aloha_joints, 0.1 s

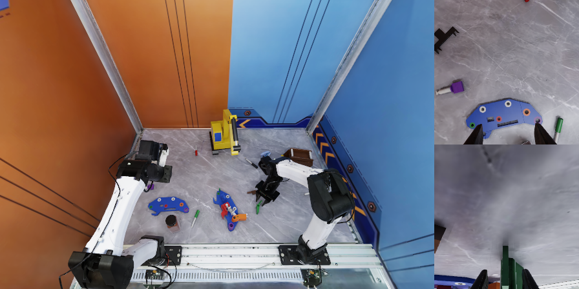R joints 21 103 62 -59 -21 63, 221 -157 31, -28 26 -93, -69 -72 0, 31. L joints -5 67 70 -64 2 3, 268 276 218, 47 -6 -88, -14 -99 0, 48. Camera -128 55 874, 65 0 -76, 0 -100 0
[-0.092, 1.164, 1.217, -1.123, 0.033, 0.052, 0.50, 0.374, 1.797, 1.084, -1.033, -0.359, 1.094, 0.33]

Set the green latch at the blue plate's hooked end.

[-0.092, 1.164, 1.217, -1.123, 0.033, 0.052, 0.50, 0.373, 1.795, 1.080, -1.033, -0.359, 1.094, 0.00]
